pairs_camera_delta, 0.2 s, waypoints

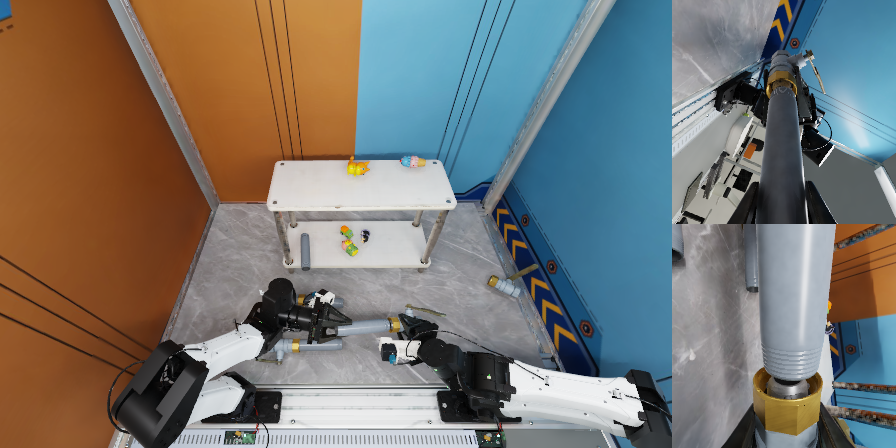R 174 264 763, -44 -31 84, 9 -95 -31, 41. L 26 257 719, 98 19 -2, 16 -89 -42, 33. Camera 893, -1 -65 -76

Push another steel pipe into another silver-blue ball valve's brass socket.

R: position x=-1 y=-2 z=-3 rotation rx=+0.7 ry=-0.4 rz=+0.7 grip=-41 | L: position x=+0 y=+0 z=+0 rotation rx=-0.1 ry=+0.0 rz=+0.0 grip=-33
